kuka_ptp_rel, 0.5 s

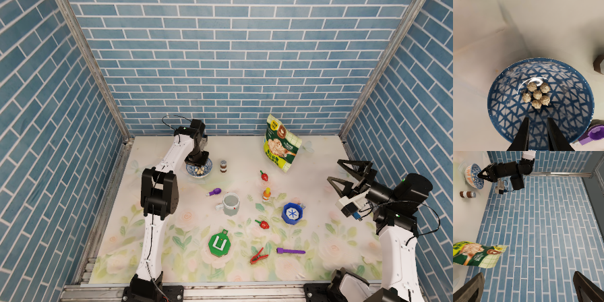R joints -31 56 44 6 -82 -99, 279 -276 333, 63 78 -2, -2 3 100, 91. L joints -14 137 127 -69 0 3, 496 179 75, 18 -5 -98, -30 -95 -1, 20. Camera -112 71 916, 63 -2 -77, -2 -100 1

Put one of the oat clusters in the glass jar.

L: PTP_REL {A1 0.72, A2 -0.11, A3 -0.62, A4 0.48, A5 -0.12, A6 26.52}
L: GRIP(19.9)
